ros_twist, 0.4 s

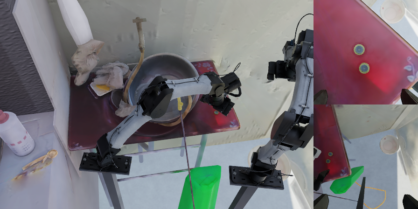R 278 -357 310, 46 1 -89, -1 -100 -2, 92. L 302 -154 74, 33 -19 -92, -54 -84 -3, 91. Camera -525 43 1087, 62 6 -78, 10 -99 0

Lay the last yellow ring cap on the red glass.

right_twist: {linear: {x: 0.000, y: 0.000, z: 0.000}, angular: {x: 0.00, y: 0.00, z: 0.00}}
right_gripper: {position: 0.092}
left_twist: {linear: {x: 0.000, y: -0.001, z: 0.000}, angular: {x: -0.01, y: 0.00, z: 0.00}}
left_gripper: {position: 0.092}
